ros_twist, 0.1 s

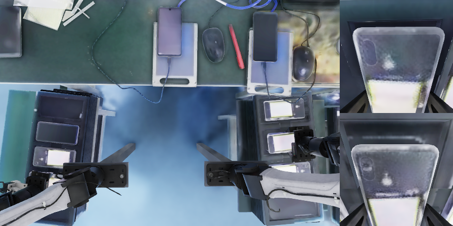R 89 -480 -115, 0 1 -100, -100 -7 0, 79. L -70 460 -141, 0 -1 -100, 99 -13 1, 79. Camera 177 1 705, 3 -2 -100, -1 -100 2

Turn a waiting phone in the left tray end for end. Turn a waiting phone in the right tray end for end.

right_twist: {linear: {x: 0.001, y: -0.001, z: -0.026}, angular: {x: 0.00, y: 0.00, z: 0.00}}
right_gripper: {position: 0.066}
left_twist: {linear: {x: 0.000, y: -0.003, z: -0.029}, angular: {x: -0.03, y: 0.00, z: -0.01}}
left_gripper: {position: 0.066}
